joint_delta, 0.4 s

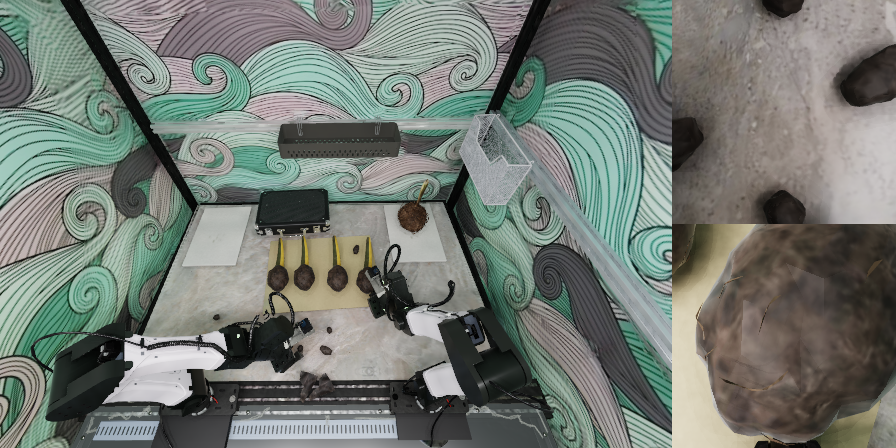R joints 19 81 20 12 -6 -6, 289 -186 27, 60 31 -74, 46 -89 0, 14. L joints -64 73 25 -11 -2 -5, 126 60 30, 26 -44 -86, -86 -51 0, 59. Camera -128 -67 880, 65 0 -76, -1 -100 -1

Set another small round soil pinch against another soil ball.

R503529498537506509496 L501549488570501513499
